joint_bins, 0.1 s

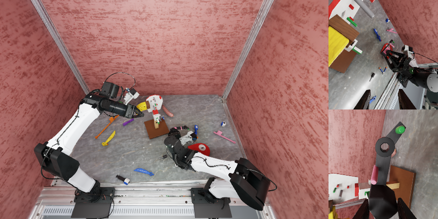R joints 51 73 31 10 43 100, 299 -118 167, 93 5 -37, -34 -25 -91, 34. L joints -18 93 97 -61 46 -3, 317 65 310, 11 -80 -58, -55 -54 64, 37. Camera -124 -60 889, 64 0 -77, 0 -100 0

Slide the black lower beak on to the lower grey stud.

132 136 128 147 128 116 0 128 128 128 128 128 128 102
